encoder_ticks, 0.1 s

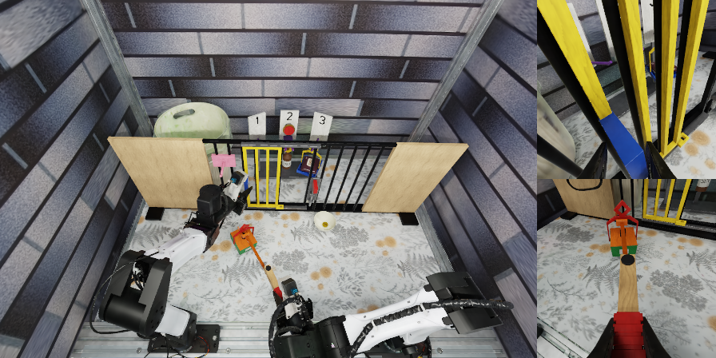R joints 101 86 47 -19 60 59, 88 31 132, 80 41 -44, 43 -90 -8, 23. L joints -16 83 40 30 16 14, 412 139 199, 83 -52 -21, -55 -81 -19, 34. Camera -128 70 886, 64 -1 -77, 0 -100 1
3195,3029,2582,1832,2731,2720,23,1867,2991,2507,2393,2225,2208,34

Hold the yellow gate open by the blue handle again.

3222,3074,2736,1433,2775,2997,0,1870,2986,2509,2397,2210,2208,33
